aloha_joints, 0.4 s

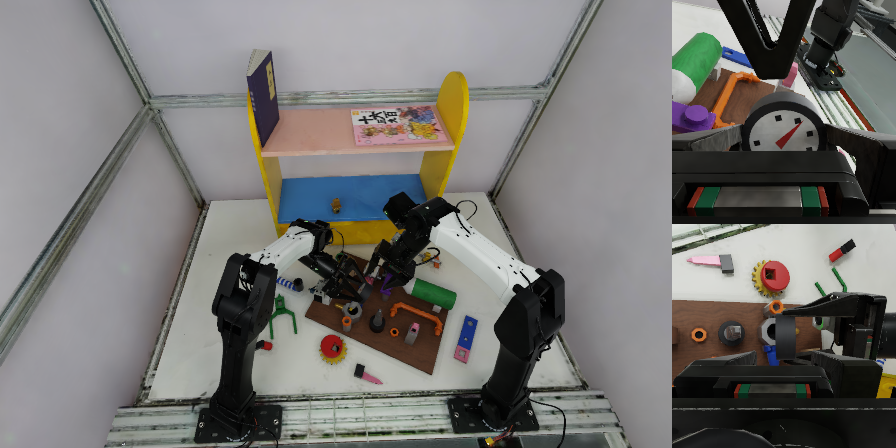R joints 31 106 101 -77 -31 59, 275 -42 195, -14 50 -85, 47 79 39, 54. L joints -26 121 93 -72 68 -101, 268 -2 151, -46 -80 -39, -88 35 33, 57. Camera -118 62 877, 65 -1 -76, -3 -100 -2
[-0.455, 2.115, 1.630, -1.259, 1.180, -1.759, 0.62, 0.540, 1.843, 1.759, -1.343, -0.533, 1.021, 0.58]

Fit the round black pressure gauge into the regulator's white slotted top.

[-0.455, 2.119, 1.630, -1.262, 1.181, -1.762, 0.49, 0.560, 1.825, 1.713, -1.284, -0.517, 1.052, 0.58]
